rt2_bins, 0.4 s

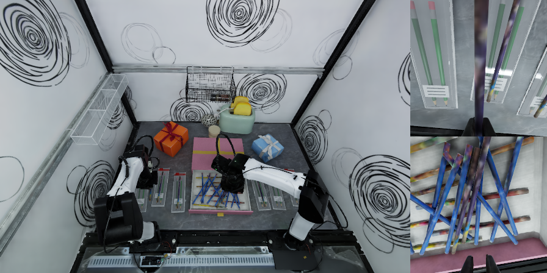R 197 -41 108, 2 -1 -100, -24 -97 1, 15. L 217 345 100, -3 -2 -100, 15 -99 1, 6. Camera -117 97 884, 64 -2 -77, -1 -100 2

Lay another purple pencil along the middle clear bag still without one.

0 119 140 109 127 122 103 213 121 167 95 127 127 135 255
